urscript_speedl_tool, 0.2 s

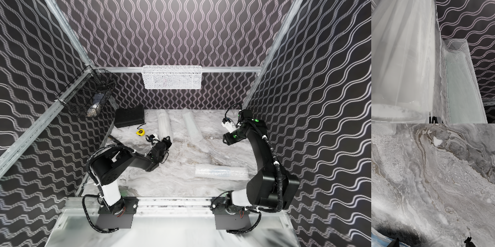R 258 621 375, -15 94 30, 91 1 42, 56. L -122 721 449, 19 28 94, 50 -85 15, 4. Camera 800, 0 78 63, 100 0 0

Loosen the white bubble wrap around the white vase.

speedl(in_tool([0.000, 0.000, 0.000, 0.00, 0.00, 0.00]), a=5) # right
rq_move(104) # right
speedl(in_tool([0.042, -0.029, -0.036, -0.29, -0.54, 0.09]), a=5) # left
rq_move(255) # left
